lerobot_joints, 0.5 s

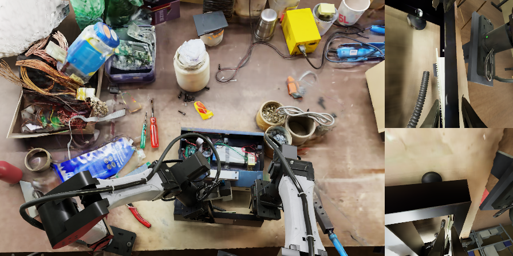R joints 4 86 56 -75 -14 81, 182 -174 84, -26 22 -94, -95 -23 21, 6. L joints -44 91 41 -17 44 14, 136 -64 58, -28 -70 -66, -83 -17 53, 26. Camera 19 -42 1019, 35 10 -93, 27 -96 0
{"right_j1.pos": 4.4, "right_j2.pos": 86.5, "right_j3.pos": 56.3, "right_j4.pos": -74.9, "right_j5.pos": -13.9, "right_j6.pos": 81.0, "right_grip.pos": 7, "left_j1.pos": -44.1, "left_j2.pos": 90.8, "left_j3.pos": 40.6, "left_j4.pos": -17.3, "left_j5.pos": 44.4, "left_j6.pos": 13.8, "left_grip.pos": 28}

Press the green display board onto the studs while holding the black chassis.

{"right_j1.pos": 2.1, "right_j2.pos": 82.8, "right_j3.pos": 54.7, "right_j4.pos": -70.8, "right_j5.pos": -6.3, "right_j6.pos": 80.6, "right_grip.pos": 0, "left_j1.pos": -44.1, "left_j2.pos": 90.7, "left_j3.pos": 40.6, "left_j4.pos": -16.4, "left_j5.pos": 43.8, "left_j6.pos": 13.6, "left_grip.pos": 26}
